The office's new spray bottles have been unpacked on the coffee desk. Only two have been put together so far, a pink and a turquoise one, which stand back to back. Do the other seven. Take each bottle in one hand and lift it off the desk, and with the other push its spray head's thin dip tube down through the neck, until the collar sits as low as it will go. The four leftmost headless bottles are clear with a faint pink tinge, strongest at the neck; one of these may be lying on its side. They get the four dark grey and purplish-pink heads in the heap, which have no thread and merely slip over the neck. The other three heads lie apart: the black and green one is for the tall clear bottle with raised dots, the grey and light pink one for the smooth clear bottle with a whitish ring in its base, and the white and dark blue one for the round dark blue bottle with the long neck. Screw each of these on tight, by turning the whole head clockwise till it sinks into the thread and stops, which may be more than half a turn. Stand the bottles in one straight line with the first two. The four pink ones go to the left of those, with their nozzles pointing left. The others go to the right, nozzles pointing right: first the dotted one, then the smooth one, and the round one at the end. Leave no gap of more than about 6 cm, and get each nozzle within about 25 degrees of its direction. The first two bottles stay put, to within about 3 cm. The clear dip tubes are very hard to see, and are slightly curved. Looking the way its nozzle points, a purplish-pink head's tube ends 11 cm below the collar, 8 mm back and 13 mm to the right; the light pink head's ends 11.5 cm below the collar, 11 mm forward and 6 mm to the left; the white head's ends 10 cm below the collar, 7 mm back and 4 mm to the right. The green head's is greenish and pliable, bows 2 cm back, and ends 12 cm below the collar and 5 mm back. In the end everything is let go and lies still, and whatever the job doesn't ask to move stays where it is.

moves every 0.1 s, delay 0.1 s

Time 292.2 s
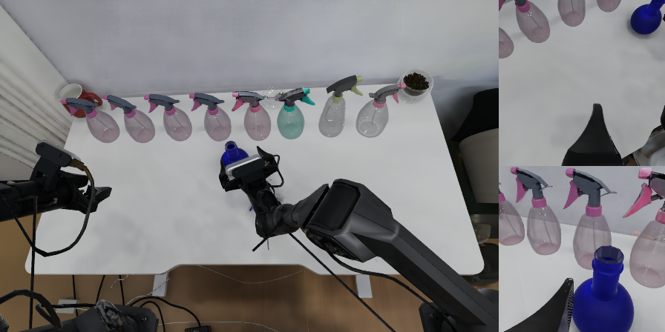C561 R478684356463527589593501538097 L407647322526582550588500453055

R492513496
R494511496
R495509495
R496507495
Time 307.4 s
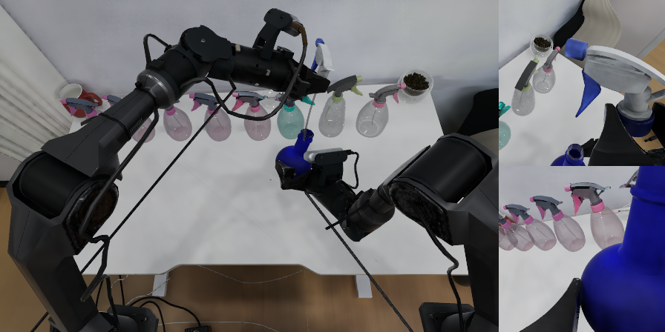C561 R512671342452541578585542531086 L524610351586549515537461415033

R492506500500501498490 L512467491510514487490
R491506500 L508480499511515488490
R491506501 L501502508510513492490
R492508500 L494518516508510497490
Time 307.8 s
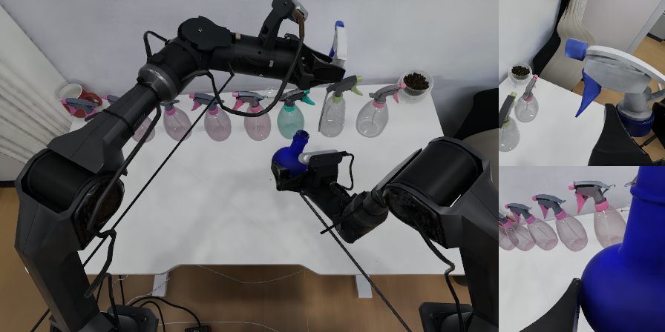C561 R509671341453540578586542531086 L529602349593536506519465408034

R493508500 L489528519507507500490
R495507500 L492517513505505500490
R496507502 L493515510504504500490
R496506502 L494512510504503501490
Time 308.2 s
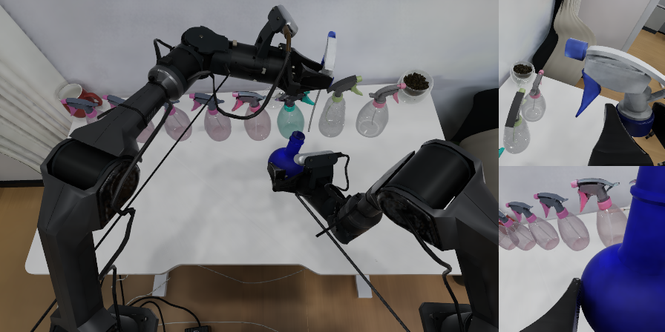C561 R507672341453540578586541531086 L526613355593537502514469406033

R496507502 L494513509504503501490
R496506502 L494513508503503501490
R496507502 L494510507503503501490
R497506501 L495507506503502501490
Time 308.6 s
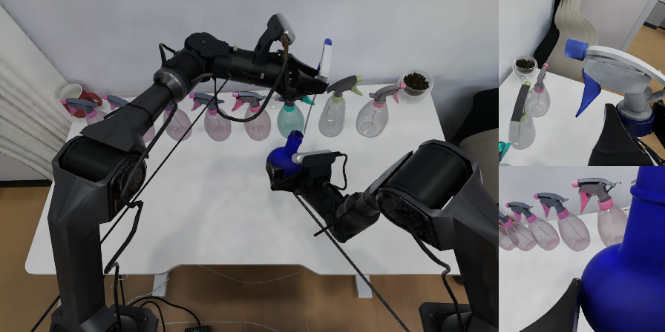C561 R507672342453540578586541530086 L525619357592538501513470406034

R498506501 L496502503503502500490
R498506501 L497500502503502500490
R498506501 L498501503503502500490
R498506501 L497502503503502501490
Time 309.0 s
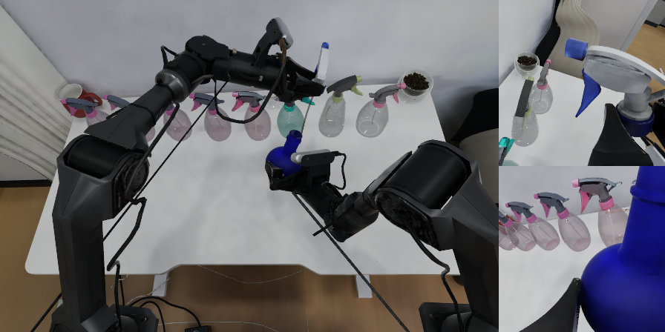C561 R506672342453540578586541530086 L525622359592539500513470406034

R498505501 L497503504503502501490
R499503501 L497502504503502501490
L497500503503502500490
L497497501503502500490
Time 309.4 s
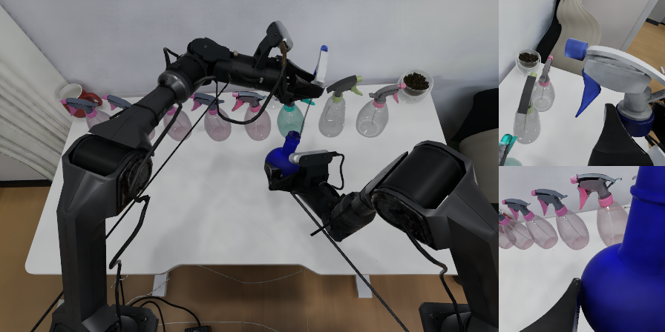C561 R506673343454542578586540530086 L525625360592540500513470406034

L498495500503502500490
L498494500503502500490
L498494500503502500490
L498494500503502500490
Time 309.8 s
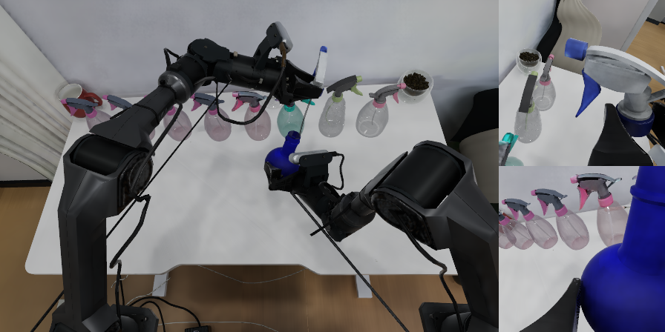C561 R506673343454542578586540530086 L524626360592540500513471405034

L498495500
L499497500
hold
hold
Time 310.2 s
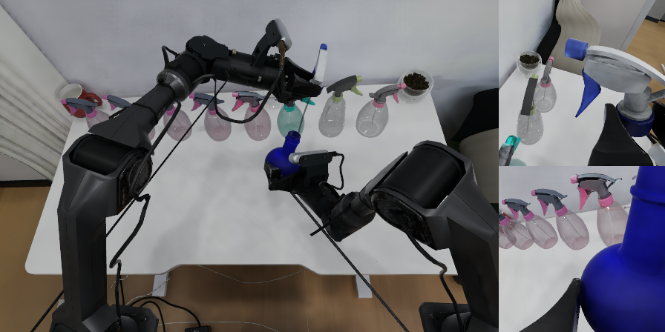C561 R506673343454541578586540530086 L524624360592540500512472405034

hold
hold
L498501503499500500490
L496501506498500501490
L495502506
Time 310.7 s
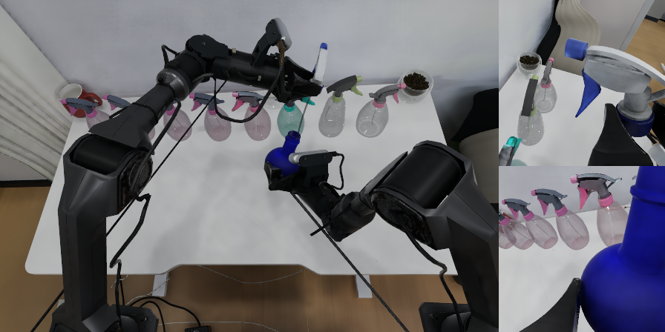C561 R506673343454542578587540530086 L524624361592540500511473404034

L496503505497499501490
L498503502497499501490
L499504500
L499505499
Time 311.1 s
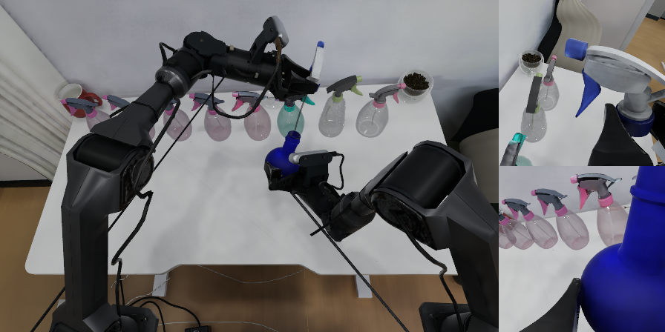C561 R506673343454542578587540530086 L523625362591541499512473405034

L499507499
L498510497
L497511496
L497510496
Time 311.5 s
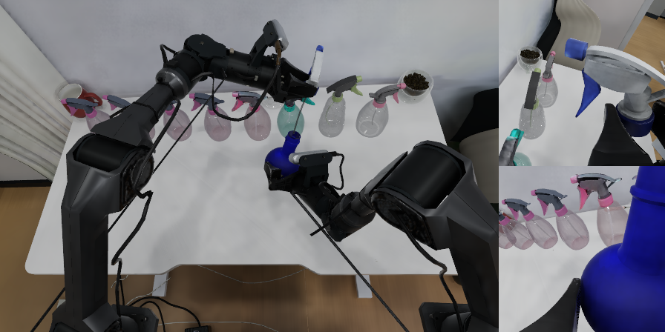C561 R506673343454542578587540530086 L522627361591542498511471405034

L498505498
L499502499500498498490
L499501499501497498490
L499502498501497498490
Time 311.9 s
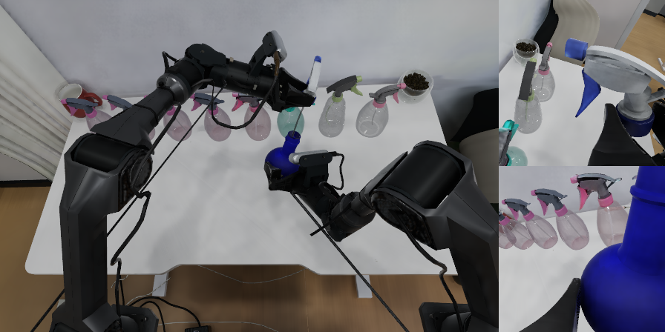C561 R506673343454542578587540530086 L521631359590543497511470405034

L499501499
hold
L500496501
L500495502
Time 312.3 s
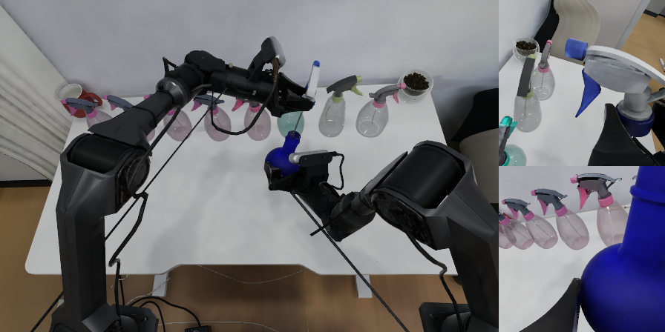C561 R506673343454542578587540530086 L521633358591542498511471405034

L500495502
L500495502
L501495502
L501496502
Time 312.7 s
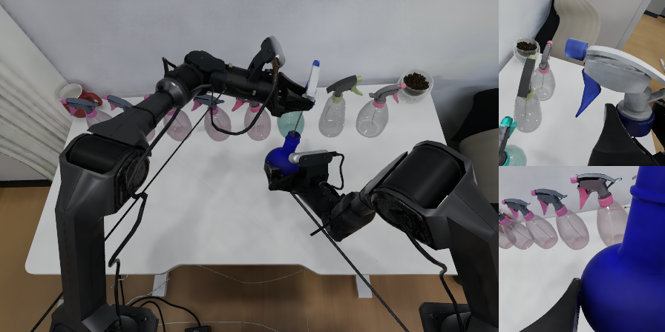C561 R506673343454542578587540530086 L521633359591542498512471405034

L500498501
hold
hold
hold
